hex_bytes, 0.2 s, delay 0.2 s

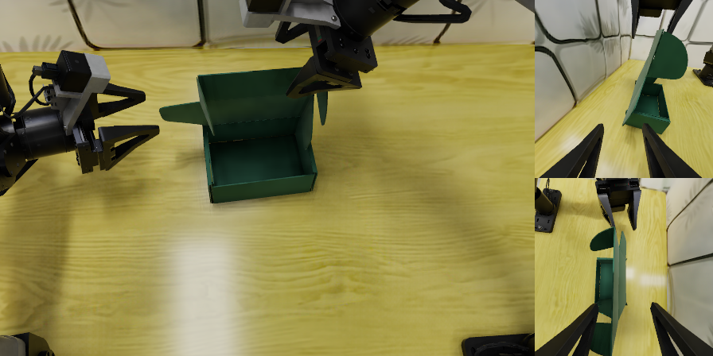R 51 430 346, -57 82 -1, -15 -9 98, 71. L -131 521 328, 90 21 39, 40 -2 -91, 53. Camera 642, 5 91 42, 100 -6 0

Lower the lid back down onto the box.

80080080080080080036980080080080080080067F
